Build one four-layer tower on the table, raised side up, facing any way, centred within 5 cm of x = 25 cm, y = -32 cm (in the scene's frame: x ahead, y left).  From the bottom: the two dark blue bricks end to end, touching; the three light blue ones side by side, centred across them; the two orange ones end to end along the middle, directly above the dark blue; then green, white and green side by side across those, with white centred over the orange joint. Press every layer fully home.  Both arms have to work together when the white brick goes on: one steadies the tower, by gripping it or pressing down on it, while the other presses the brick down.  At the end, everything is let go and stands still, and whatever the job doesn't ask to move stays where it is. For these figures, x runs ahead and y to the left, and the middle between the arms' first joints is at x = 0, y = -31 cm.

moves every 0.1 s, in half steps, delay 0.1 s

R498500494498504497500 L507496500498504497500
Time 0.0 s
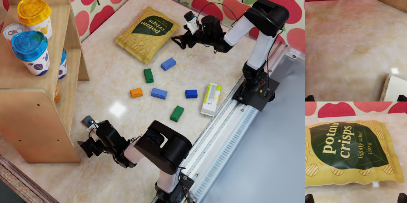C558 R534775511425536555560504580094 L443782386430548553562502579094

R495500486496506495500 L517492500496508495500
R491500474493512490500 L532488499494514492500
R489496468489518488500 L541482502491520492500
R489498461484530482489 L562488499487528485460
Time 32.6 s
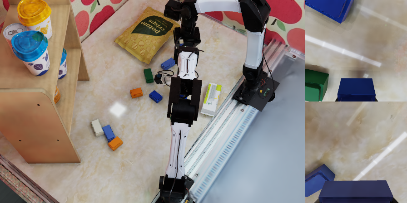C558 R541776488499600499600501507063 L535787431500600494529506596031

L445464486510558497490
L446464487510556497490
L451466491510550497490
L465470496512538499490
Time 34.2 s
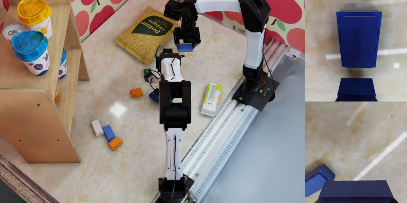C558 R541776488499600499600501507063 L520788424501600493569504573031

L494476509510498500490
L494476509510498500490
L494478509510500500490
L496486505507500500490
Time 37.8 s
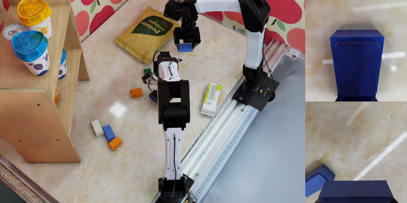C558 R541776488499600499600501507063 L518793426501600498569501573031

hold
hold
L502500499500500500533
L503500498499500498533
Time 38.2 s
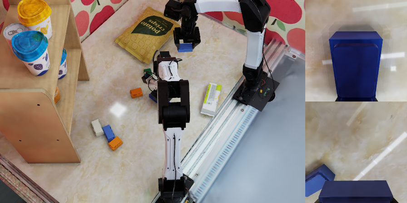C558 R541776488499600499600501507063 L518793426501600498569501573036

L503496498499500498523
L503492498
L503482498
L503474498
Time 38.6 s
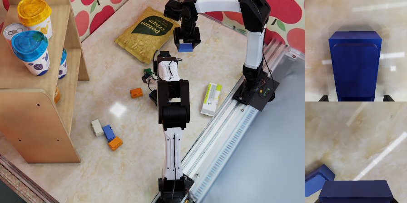C558 R541776488499600499600501507063 L518792426501600498569500573063

L501454494
L498438491
L485428479500502500500
L471424467501504502500
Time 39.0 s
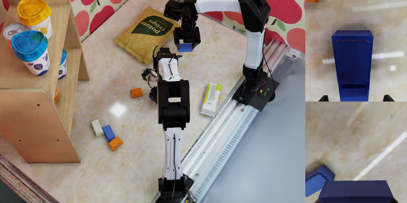C558 R541776488499600499600501507063 L517788427501600498569501573063

L450434450504508505500
L437442442506512505500
L439460441508514507500
L436476443507516510500
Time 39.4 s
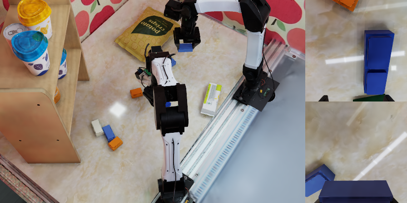C558 R541776488499600499600501507063 L510780422501600499570500572063

L434486447510520510500
L430490449514522512500
L426488450515522514500
L424488454518522514500
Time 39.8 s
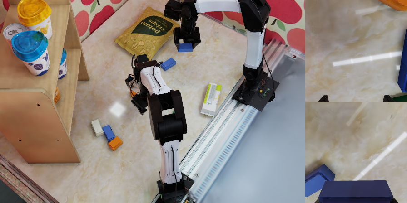C558 R541776488499600499600501507063 L499781411499600500574500568063

L426488460518524514500
L425490458518524514488
L425492458518526514488
L428492459518526514492
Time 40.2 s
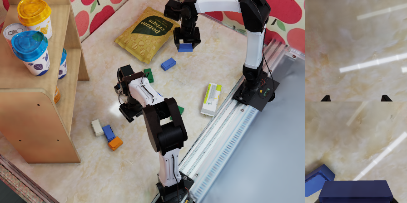C558 R541776488499600499600501507063 L487781402496600506578499562055

L430492459518526514500
L437490465518526511500
L444488471518524511500
L461488484516520508500
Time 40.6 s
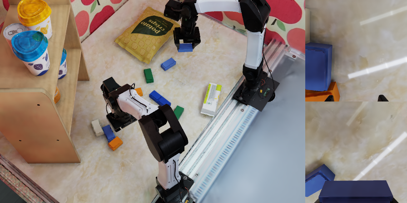C558 R541776488499600499600501507063 L475783394493599510583500556051

L471488491516520508500
L478486494513516508500
L480486493513514508500
L482484493512512506500
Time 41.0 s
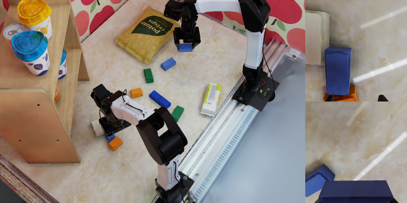C558 R541776488499600499600501507063 L469783390492599514586500551051

L486486495512510506500
L492486499511508505500
L492486499511508505500
L490486497511508505500
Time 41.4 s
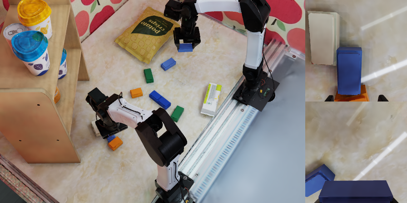C558 R541776488499600499600501507063 L466783388491598516588500548051

L490486497511506505500
L496486501511506505500
L501486504511504505500
L503486508511504505500
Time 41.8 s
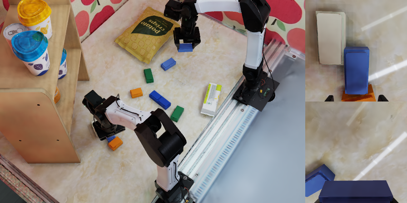C558 R541776488499600499600501507063 L464783387491598517589500546051

L503484508510502503500
L502484506508502504500
L502484506508502504500
L502486506508502504500
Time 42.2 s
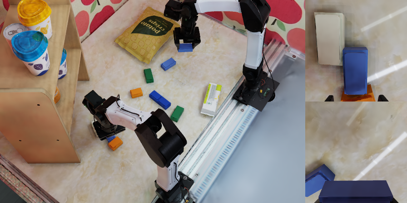C558 R541776488499600499600501507063 L465783387491598518589500546051

L501492504
hold
hold
hold
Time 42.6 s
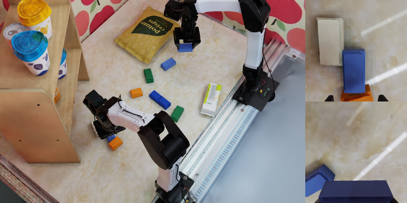C558 R541776488499600499600501507063 L465781388490597522589500545051

hold
L500508500
L498516501
L495528504
L492536506
L492542509
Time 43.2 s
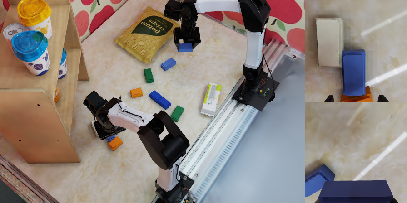C558 R541776488499600499600501507063 L465783388489597522589500545051

L493542508
L495536506
L495530506
L496530508
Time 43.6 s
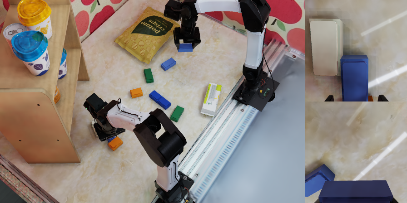C558 R541776488499600499600501507063 L464787389489597522589500545051

L496526505
L498528504
L501528504
L500526503
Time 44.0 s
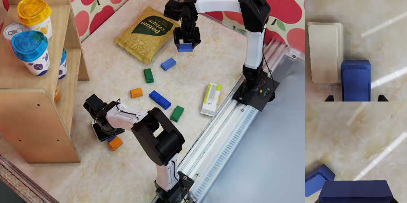C558 R541776488499600499600501507063 L463789390488597523589500545051

L503522500
L501516502
L503514500
L503514500
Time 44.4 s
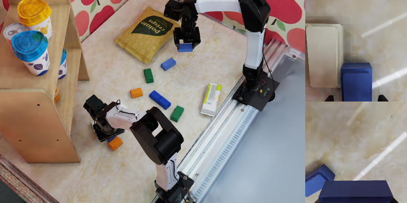C558 R541776488499600499600501507063 L463790390488597523589500545051

L503514500
L503512500
L500506500
hold
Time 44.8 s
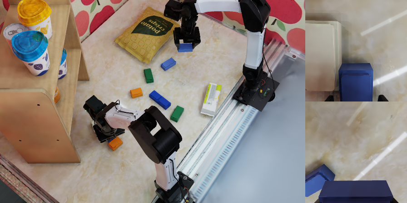C558 R541776488499600499600501507063 L463792389490597522589499545051

hold
hold
L498500501500498500468
L498500501500498500468
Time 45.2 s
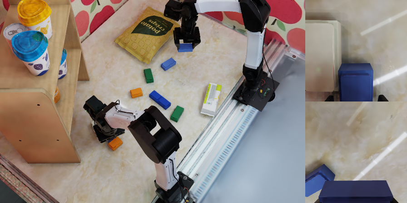C558 R541776488499600499600501507063 L463792389490597522589499545044

L498498501500498500482
L498498501500498500488
L500498500500498500488
L498498501500500500488
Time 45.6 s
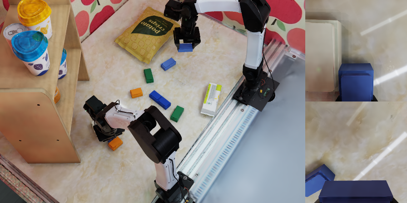C558 R541776488499600499600501507063 L463792389490597522589499546031

hold
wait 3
L500490500
L500480500
L500456500
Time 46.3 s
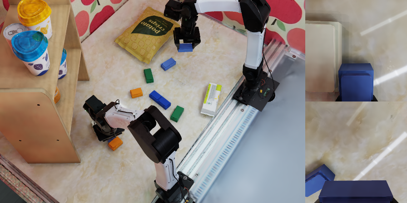C558 R541776488499600499600501507063 L463792390490597521589499546031

L502434499
L506420498
L512414499501502502490
L529428509501508502490
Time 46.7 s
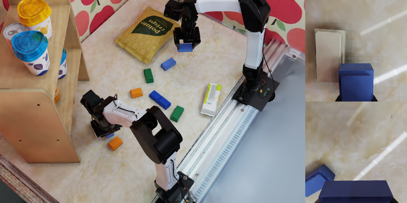C558 R541776488499600499600501507063 L462784391490597521589499546031

L545446517498514501490
L561468529497526500490
L567478537499534498490
L565486541501542502490
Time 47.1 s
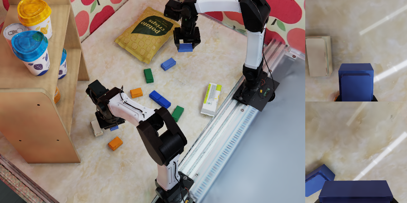C558 R541776488499600499600501507063 L468777395492597521593499537031

L563492545503546500490
L564498547503550500490
L564502550504552499490
L565508551503554498490
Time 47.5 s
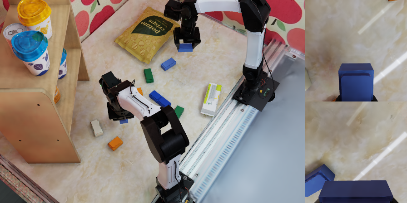C558 R541776488499600499600501507063 L478777403496597522599500516031

L565510551503556498490
L565508554503556498490
L565506554503556498490
L565508554505556496490
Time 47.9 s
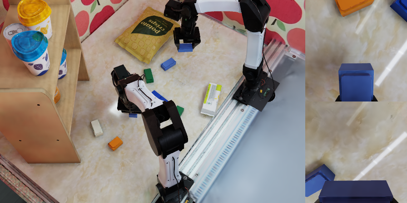C558 R541776488499600499600501507063 L488779411503598522599500489031

L567510550502556496490
L567510547502556496490
L566510546502554496490
L550506530502540496490
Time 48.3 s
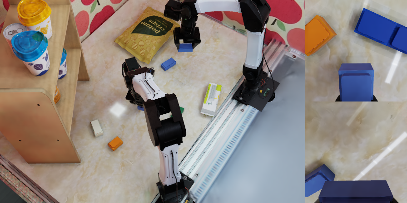C558 R541776488499600499600501507063 L497781419508597521593500463031

L542504524501536494490
L539504519501532494490
L538504522501532494490
L538504514501526494490
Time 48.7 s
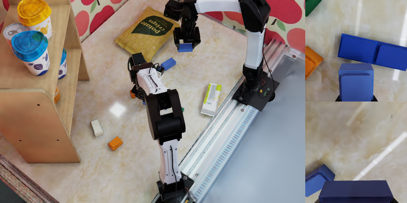C558 R541776488499600499600501507063 L502782424512597520585500448031

L533504511498524494490
L529502509498520494490
L527502510501518494490
L528504507501518494490
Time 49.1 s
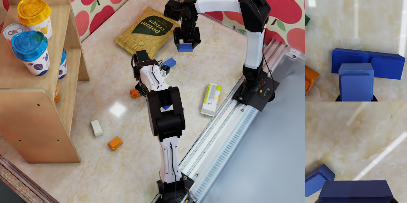C558 R541776488499600499600501507063 L505782427514597519580500439031

L525504504498514494490
L522504506498514494490
L522504506498514494490
L520502503500512493490
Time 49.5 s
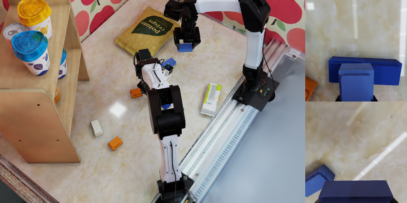C558 R541776488499600499600501507063 L507783429515597518576500435031

L517500500500510493490
L515500497500508493490
L512500496499506496490
L512500496499506496490
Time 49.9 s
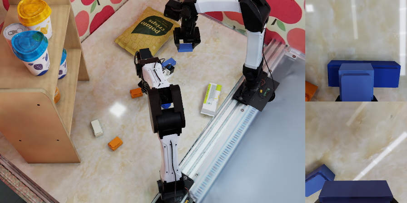C558 R541776488499600499600501507063 L508783429515597517574500433031

L512500496498504494490
L512500496499504496490
L509500498
L504500499
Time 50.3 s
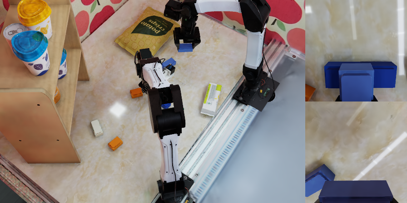C558 R541776488499600499600501507063 L509783429517597517573499432031

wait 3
L503506500
L507510500
L510514500
L507516500
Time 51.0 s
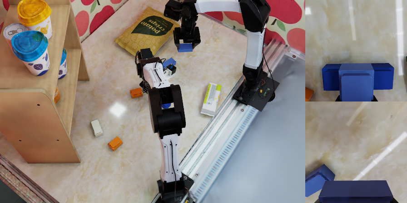C558 R541776488499600499600501507063 L510783429518597517572499431031

L503520498
L500520497
L500520497
L499518496
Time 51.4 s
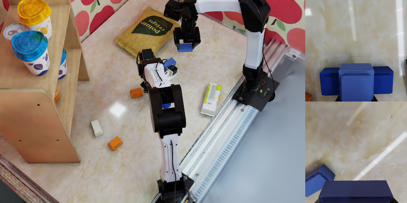C558 R541776488499600499600501507063 L511784430518597517572499430031

L500514497
L500512497
L500510497
L499510496
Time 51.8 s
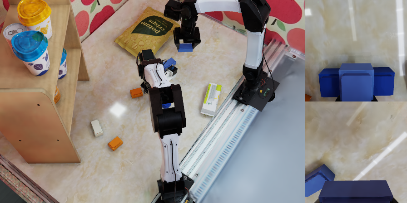C558 R541776488499600499600501507063 L511785430518597517572499430031

L499510496
L499506498
hold
hold
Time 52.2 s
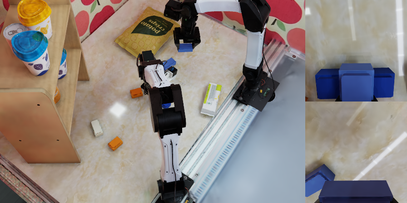C558 R541776488499600499600501507063 L511786429518597517572498431031

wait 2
L497502500500498500490
L493504500500496500490
L494504499
L494504499
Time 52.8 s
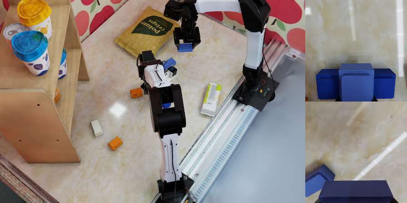C558 R541776488499600499600501507063 L511786429518597517573498432031

L494504499
L494504499
L494504499
L497504500
L497502500
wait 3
L501512492496500501490
L502522486493500500490
L504538475486500501490
L504548465480500500490
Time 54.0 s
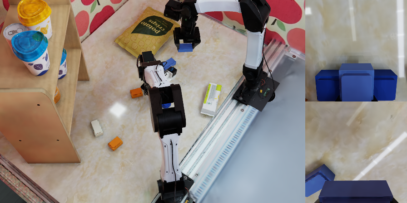C558 R541776488499600499600501507063 L511787429518597518573499432031

L503562450473498500490
L504578438466498500490
L503576440467498499490
L503568446470498500490
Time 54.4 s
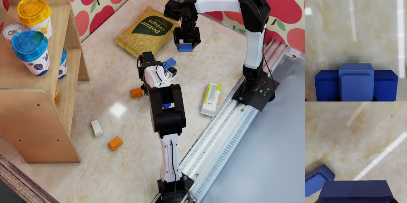C558 R541776488499600499600501507063 L511787429518597518574499432031

L503536473484498499490
L502502499497500500490
L500504497
L501508494
L501508494
L501508494
L501508494
L501508494
L501508494
L501508494
L501508494
L499508496
L498508494
L500508493
L501508494
L502502496497500500533
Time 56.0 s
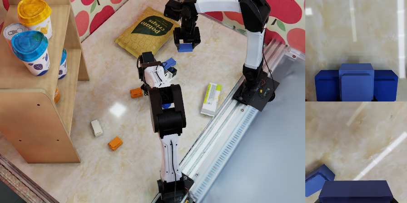C558 R541776488499600499600501507063 L511787429518597518574499432031

L502496499499500498533
L502490499499500498523
L503478500
L504468502
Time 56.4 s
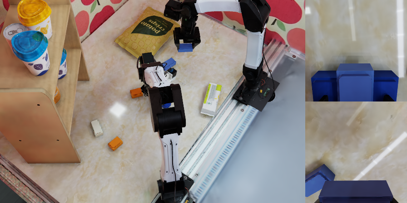C558 R541776488499600499600501507063 L511788429518597517574498432063

L504458502
L501436502
L498414504
L488406491503502500500
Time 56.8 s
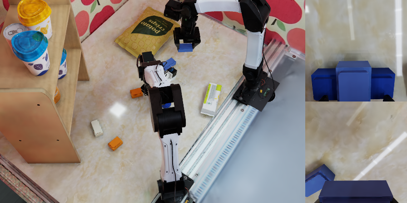C558 R541776488499600499600501507063 L511786429519597516574497432063

L478404474
R498498494 L460420450501502504500
R497498485500496500490 L450430432499504506500
R495498484 L457444438500506507500
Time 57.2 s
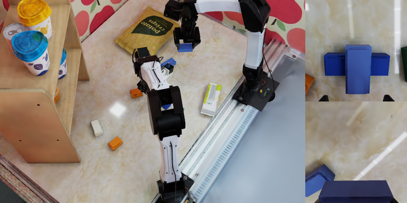C558 R541776488499600499600501507063 L507778426518597515575496434063

R490498470500490500490 L455464432496510508500
R487498455500486500490 L454478427494512509500
R484500445500482500490 L449482424494512509500
R483500433500480500490 L443482423495510511500
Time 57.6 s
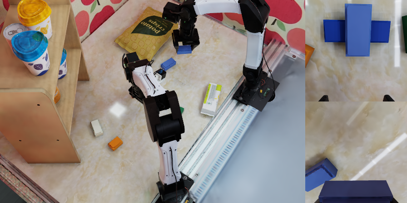C558 R539776484500600499599500512063 L499777416516598511575496434063

R483500426500478500490 L443480425497512512500
R479498421500476503490 L445480429498512514500
R477496418500474503490 L444484427495512514488
R475496419500474503490 L444484427495512514488
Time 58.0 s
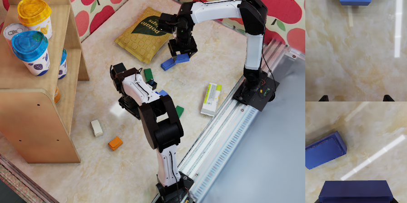C558 R536777473501600499597499526063 L489779405512599507574495433060

R474496417500474503490 L443486430495512514492
R470496415500474503490 L445486429495514514500
R467496415500474503490 L445486431497514512500
R465496419500476503490 L447486437498514514500
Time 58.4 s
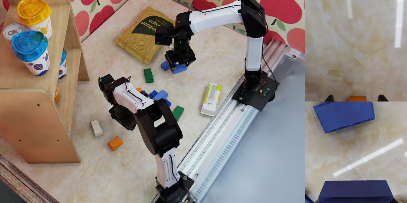C558 R532777459501600499591499541063 L480782393509600502573495432051

R467500418500474503490 L453484446498512514500
R468502416500474500490 L458484454499512513500
R470502418500474500490 L464482462498512511500
R470500418500476500490 L473480470500512510500
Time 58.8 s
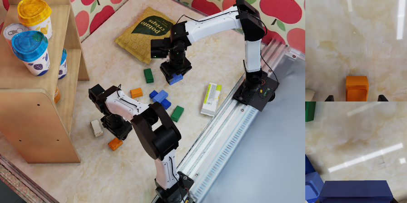C558 R527777446500600499584500555063 L473784384505600499572495431051

R476500426500478500490 L482478479502510509500
R480500435499480498490 L488478484502508506500
R487500452500484497490 L492474489502508506500
R490500460500486497490 L492474493502506506500
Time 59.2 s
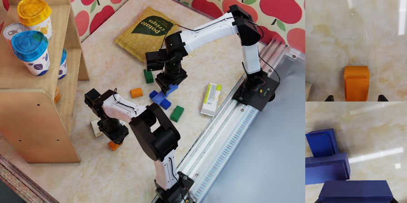C558 R523777434499600499576501565063 L470785381504600498571496429051

R494500465500488497490 L496474495502506506500
R495500466500488497490 L498472497504504505500
R495500469500490497490 L499474496504504505500
R495500474500490497490 L499474496
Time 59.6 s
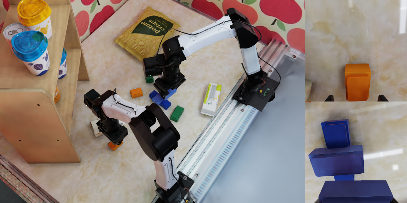C558 R521777430499600499573501568063 L469784381503600498570497429051

R497500480500492497490 L502476496
R497502480500492497490 L504486495
R499502478500490497490 L504494495
R498502477500490497490
